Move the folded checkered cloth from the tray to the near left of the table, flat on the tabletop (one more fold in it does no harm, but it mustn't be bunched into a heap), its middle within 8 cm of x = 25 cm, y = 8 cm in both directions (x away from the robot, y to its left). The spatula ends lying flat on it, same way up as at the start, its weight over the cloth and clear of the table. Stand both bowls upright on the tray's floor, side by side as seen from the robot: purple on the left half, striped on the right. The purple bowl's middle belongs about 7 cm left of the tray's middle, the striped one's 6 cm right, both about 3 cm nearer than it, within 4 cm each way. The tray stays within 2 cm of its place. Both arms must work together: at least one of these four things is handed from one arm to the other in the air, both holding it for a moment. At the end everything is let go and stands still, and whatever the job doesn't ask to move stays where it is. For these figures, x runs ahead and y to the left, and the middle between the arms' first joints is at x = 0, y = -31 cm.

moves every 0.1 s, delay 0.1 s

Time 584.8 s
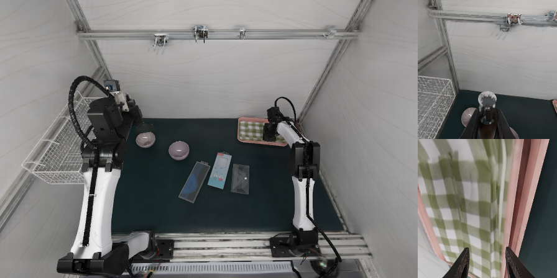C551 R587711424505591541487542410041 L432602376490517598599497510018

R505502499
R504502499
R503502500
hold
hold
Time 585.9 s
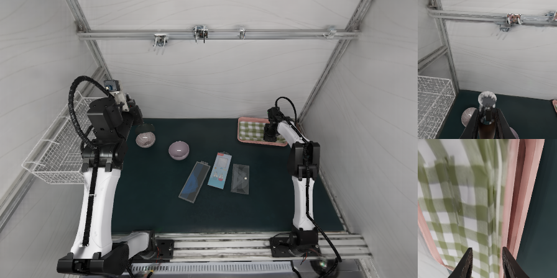C551 R588711423506592539486540409028 L432602376490517598599497510018

R500518498497500500500
R500519498496500500500
R500514498
R500510498
R500506498
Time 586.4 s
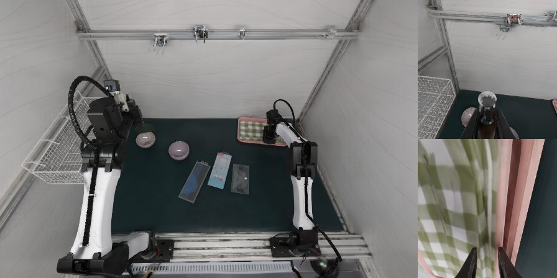C551 R588717423506593536486536408024 L432602375490517598599497510018

R500507499
R501508500
R501509502
R501509504501501500500
R501508503
R502507503
R501507503
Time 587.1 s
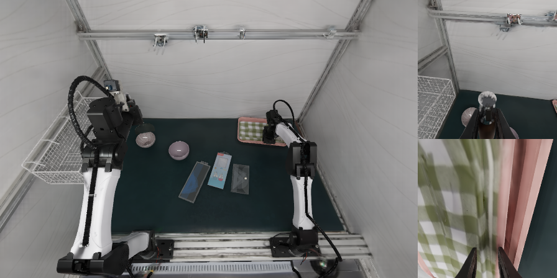C551 R588718424506593537486537408024 L432602375490517598599497510018

R501507502
R501507502
R501506502
R501507501
R501506501
R501506500
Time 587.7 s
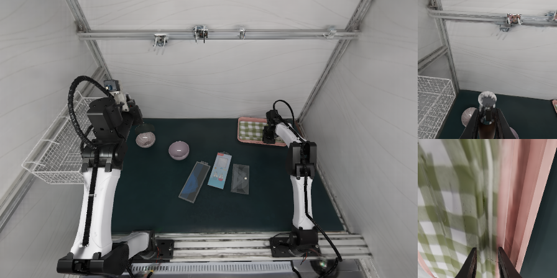C551 R588718424506593537486538408024 L432602375490517598599497510018

R501506499
R501506498
R501502498
R501501497
R501501497
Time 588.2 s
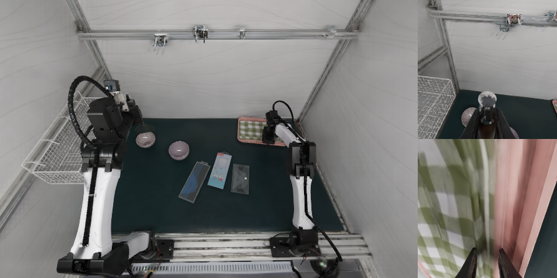C551 R588720425506592538486538409023 L432602375490517598599497510018

R501500497
R501503497499500500477
R501505496499500500477
R500503497499500500490
R500502496498500500492
R500502495498500500492
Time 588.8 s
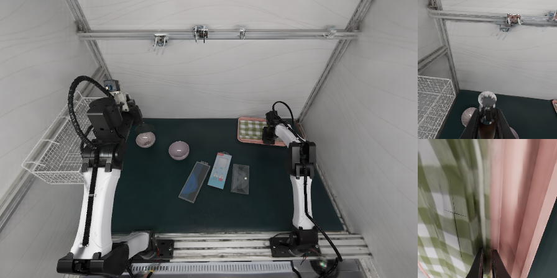C551 R588720425506592538486539409008 L432602375490517598599497510018

R500502495498500500492
R500502495
R500502495
R500502495
R500502495
R500494493
R500485492
R500477490499500500492
R500469489
R500465495503500500492
R500462501506500499492
R501463508509500499492
R501462513510500499492
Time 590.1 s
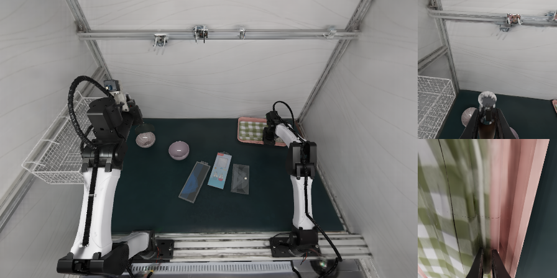C551 R588720423506593536486536408008 L432602375490517598599497510018

R501462515511500499492
R501461516512500499492
R502461517512500499492
R502462516511500499492
R502463513510500499492
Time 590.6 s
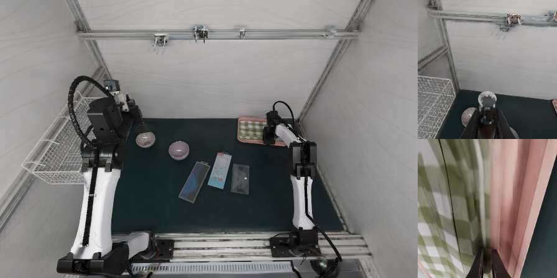C551 R588719424506592538486538409008 L432602375490517598599497510018

R502463512510500499492
R502463512510500499493
R502463512509500499492
R502464511509500499492
R502466510508500499493
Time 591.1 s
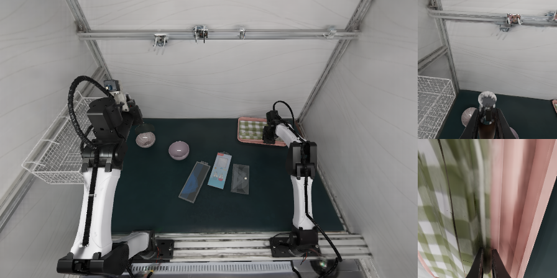C551 R588718425506592540486540409008 L432602375490517598599497510018

R501470509507500499492
R501480507505500499492
R499493503
R499503500
R498506499
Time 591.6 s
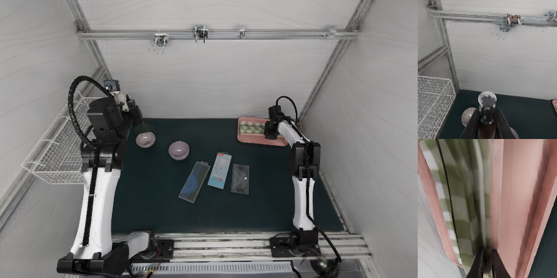C551 R589709428508588547485547413008 L432602375490517598599497510018

R498506499
R498506499
R499506499
R498506499
R499506499
R499506499
R499505499
R499505499
R499505499
R499505499
R499505499
R499505499
R499505499
R499505499499500500540
R500504499499500500540
R500503499500500500534
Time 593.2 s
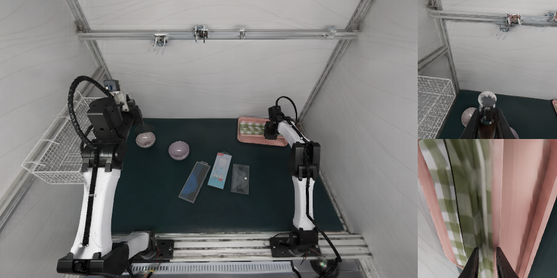C551 R589709428508588546486547413019 L432602375490517598599497510018

R500502499500500500508
R500502499
R500502499
hold
hold
hold
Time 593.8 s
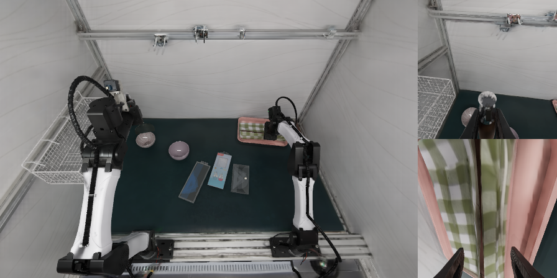C551 R589710428508588546486547413053 L432602375490517598599497510018

hold
R500502501
R500505502
R500509503
R501512504
R501514504
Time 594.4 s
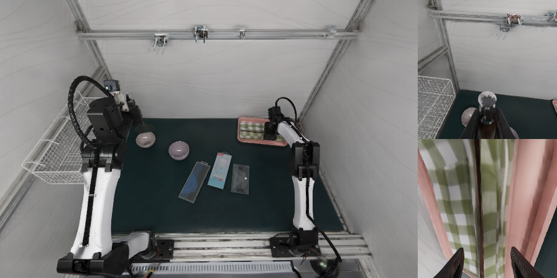C551 R589711428508588547486547413053 L432602375490517598599497510018

R500511503
R500509503
R500507504
R500506504
R500507503
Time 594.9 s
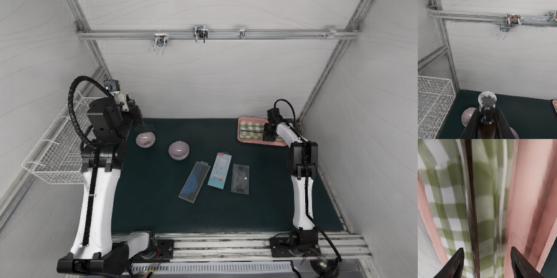C551 R589714429508588546486547413053 L432602375490517598599497510018

R500507503
R500504503
R500503502
R500502502
hold
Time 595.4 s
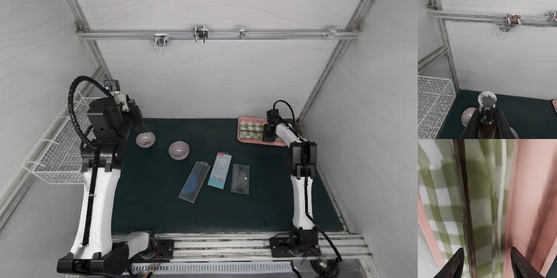C551 R589716429508589546486547413053 L432602375490517598599497510018

hold
hold
hold
R500498504502500500500
R501496507503500500500
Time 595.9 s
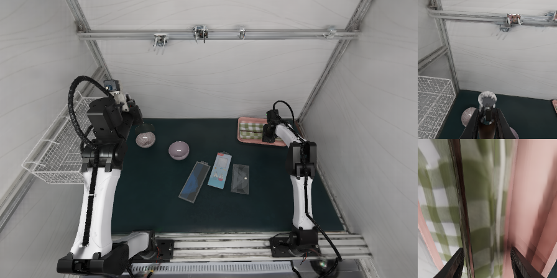C551 R589717429508589546486546412053 L432602375490517598599497510018

R501495511505500500500
R502495512506500500500
R502495513506500500500
R503494514507500499500
R503495513506500499500
